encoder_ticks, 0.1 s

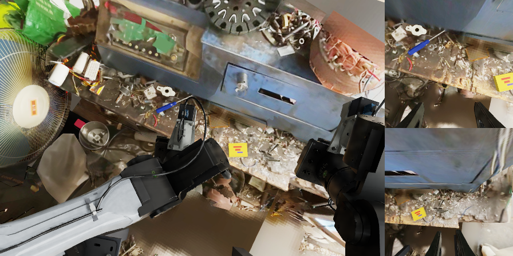R joints 0 63 62 -57 3 10, 274 -242 215, 54 -6 -84, -18 -98 -4, 20. L joints -52 88 54 -31 -27 -46, 271 10 101, 59 -1 -81, -1 -100 1, 63. Camera 135 -30 708, 28 5 -96, 16 -99 0
2044,2761,2753,1402,2087,2160,20,1459,3052,2665,1690,1739,1529,63

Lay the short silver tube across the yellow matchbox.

2090,2727,2662,1481,2162,2269,19,1514,2944,2604,1699,1791,1646,64
